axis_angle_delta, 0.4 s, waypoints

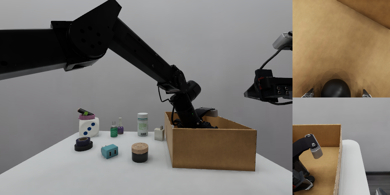R 242 -290 189, 97 1 -24, 0 -100 -4, 83. L 388 -198 21, 19 -46 -87, -90 -43 3, 41. Camera -37 -12 194, 100 1 -3, 1 -100 -1

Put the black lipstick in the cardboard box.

left position: 1.0 4.4 9.9; rotation: 0.02 0.05 1.00 14.4; gripper: 4.2
